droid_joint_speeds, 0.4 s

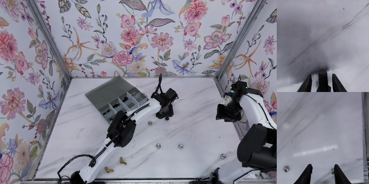R joints -18 93 78 -67 -2 -3, 303 -396 138, 13 0 -99, -26 -97 -3, 40. L joints -47 151 135 -53 1 -47, 404 -129 21, 25 -27 -93, -4 -96 27, 37. Camera -124 40 870, 64 0 -76, -1 -100 -1

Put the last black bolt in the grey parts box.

[0.00, 0.00, 0.00, 0.00, 0.00, 0.00, 0.58, 0.00, 0.02, 0.04, -0.04, -0.01, -0.01, 0.98]
